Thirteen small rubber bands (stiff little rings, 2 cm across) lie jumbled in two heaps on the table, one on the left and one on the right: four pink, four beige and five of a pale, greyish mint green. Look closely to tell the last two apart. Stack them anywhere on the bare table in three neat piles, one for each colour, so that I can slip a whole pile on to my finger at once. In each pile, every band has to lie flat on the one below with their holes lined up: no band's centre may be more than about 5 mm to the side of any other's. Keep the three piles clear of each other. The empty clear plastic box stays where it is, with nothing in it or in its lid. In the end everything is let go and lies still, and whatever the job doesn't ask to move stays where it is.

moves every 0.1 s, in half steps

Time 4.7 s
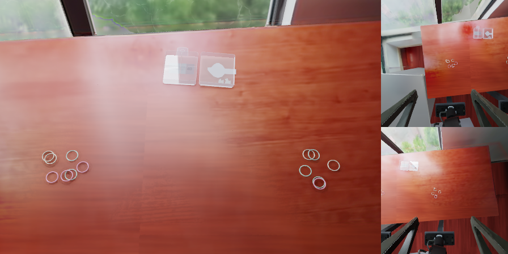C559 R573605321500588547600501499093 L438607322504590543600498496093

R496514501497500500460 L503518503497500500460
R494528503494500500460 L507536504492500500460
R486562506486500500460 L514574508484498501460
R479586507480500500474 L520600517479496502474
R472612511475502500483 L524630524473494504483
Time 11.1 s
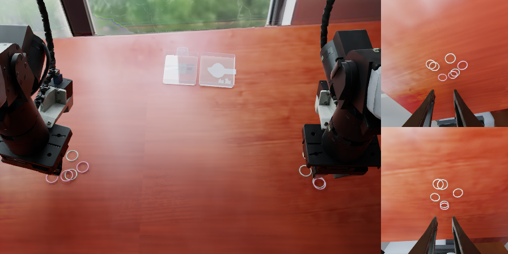C559 R556668325500600499600500499028 L447668328500600499594500466034

R499498504 L462488510506616500500
L482498507506586500500
L499506507504558499500
L510512507504532499500
L514514508503518497500
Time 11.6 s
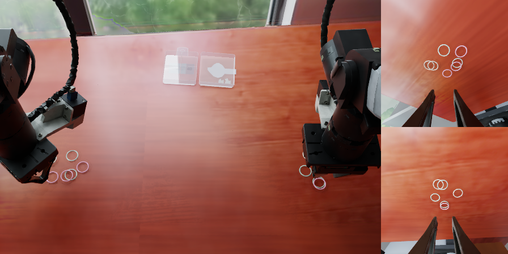C559 R556668325500600499600500498028 L444669327499600498573499432034

L513512510503510497500
L513512510503506497500
L511506508504506499500
L510504510504504499500
L507500510
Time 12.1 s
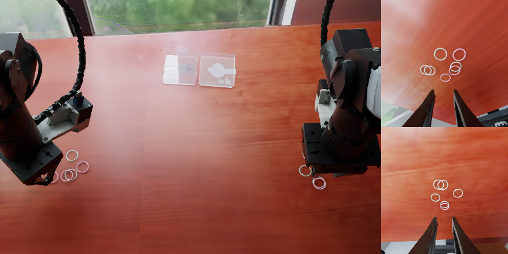C559 R556668326500600499600500498028 L445671327499600498571499430034

L506500511
L504500510
L504498510
L504498510
L504498510
L504498510
L504498510
L506498508
L504498507
L504498504
L504498504
L503498503
L503498503
L503498503
L503498503
L503498503
L503498503
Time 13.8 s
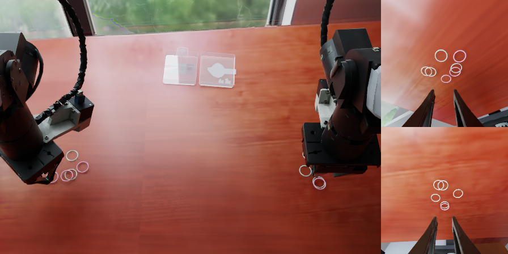C559 R556668326500600499600500498028 L445671328499600499571500429034

L503498503
L504498501
L504498501
L503498503
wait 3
L506506503
L508514503
L510522501
L508528497
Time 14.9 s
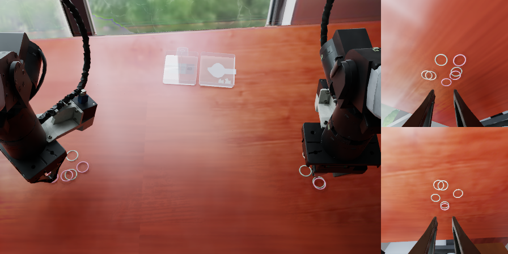C559 R556668326500600499600500498028 L446672329499600500570500428034

L506528494
L504526496
L503518497
L501514496
L501510496
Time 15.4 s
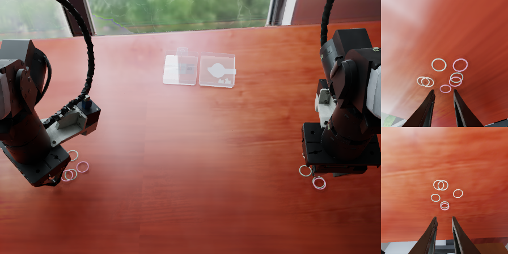C559 R556668326500600499600500498028 L447675329499600500569501428034

L501508493
L501508493
L500508492
L500508492
L500508492
L501508490
L501508490
L501506493
L501504496
